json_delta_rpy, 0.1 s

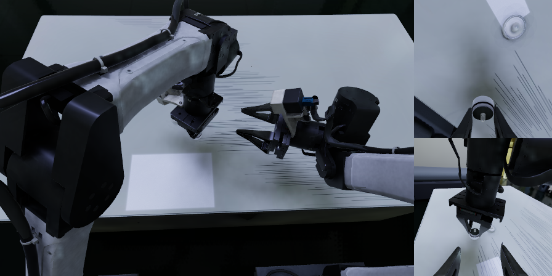R 317 -100 149, 35 93 -11, 94 -35 7, 45. L 341 0 79, -6 5 -100, 80 -60 -8, 24. Camera 64 0 561, 47 -4 -88, -5 -100 3

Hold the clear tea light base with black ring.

{"right": {"position": {"x": 4.5, "y": 11.7, "z": -1.1}, "rotation": {"roll": 1.7, "pitch": -1.1, "yaw": 0.0}}, "left": {"position": {"x": -0.4, "y": 0.6, "z": 15.2}, "rotation": {"roll": 0.1, "pitch": 0.1, "yaw": 3.0}, "grip": 0.21}}
